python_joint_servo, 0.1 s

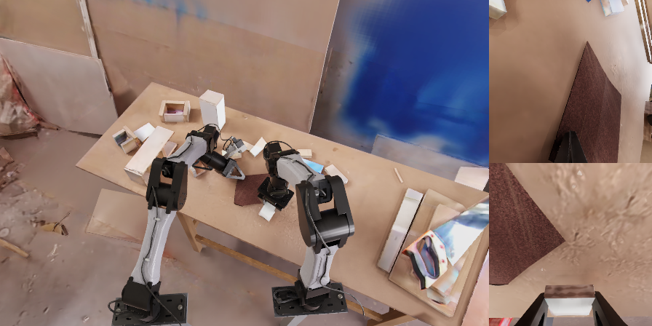R joints 11 101 66 -55 -6 48, 292 -150 51, -4 12 -99, -61 -79 -7, 42. L joints -18 154 127 -62 54 29, 436 -56 13, -25 -77 -58, -63 -33 71, 0. Camera -151 -45 959, 56 -2 -83, -6 -100 -1
right.servo_j([0.185, 1.769, 1.153, -0.961, -0.112, 0.839])
right.gripper.move(0.042)
left.servo_j([-0.317, 2.679, 2.215, -1.079, 0.951, 0.503])
left.gripper.move(0.000)

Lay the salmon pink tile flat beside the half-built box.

right.servo_j([0.264, 1.630, 1.086, -0.793, 0.064, 0.844])
right.gripper.move(0.000)
left.servo_j([-0.322, 2.703, 2.211, -1.059, 0.847, 0.495])
